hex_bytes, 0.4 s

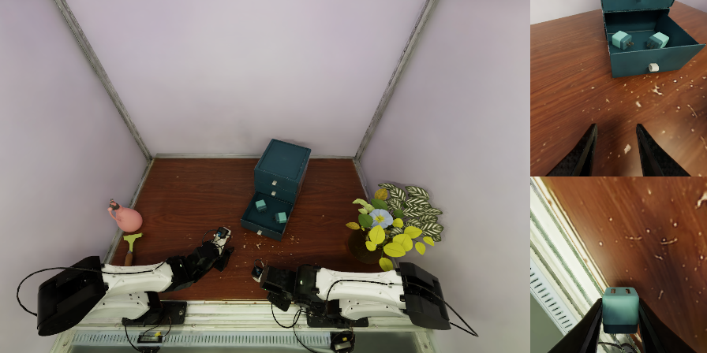R 47 842 176, -26 95 15, 48 0 87, 40. L -142 837 332, 39 61 69, 87 0 -49, 51. Camera 898, 1 77 63, 100 -1 0

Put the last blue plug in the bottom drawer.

B29A7375B67E782CEBFFE8008008008008008007CE
